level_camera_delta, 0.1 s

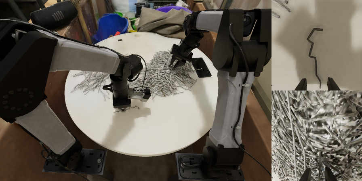R 177 486 525, -31 95 9, 90 32 -29, 23. L -69 516 303, -2 100 -2, 12 -2 -99, 32. Camera 549, -2 80 60, 100 3 0

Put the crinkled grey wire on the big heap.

R499499501500500501501 L505513504504501497501
